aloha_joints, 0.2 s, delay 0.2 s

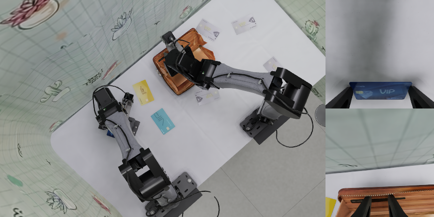R joints 26 93 53 -8 19 25, 393 -97 88, 70 -3 -72, -9 -99 -6, 27. L joints -8 109 71 -57 -6 50, 309 211 14, -9 14 -99, -85 -52 1, 85. Camera 173 115 1280, 7 -5 -100, -65 -76 0
[-0.144, 1.907, 1.231, -0.994, -0.110, 0.869, 0.93, 0.447, 1.624, 0.922, -0.147, 0.339, 0.436, 0.29]

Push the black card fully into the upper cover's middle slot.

[-0.144, 1.907, 1.231, -0.994, -0.110, 0.869, 0.86, 0.464, 1.513, 0.881, -0.162, 0.372, 0.444, 0.29]
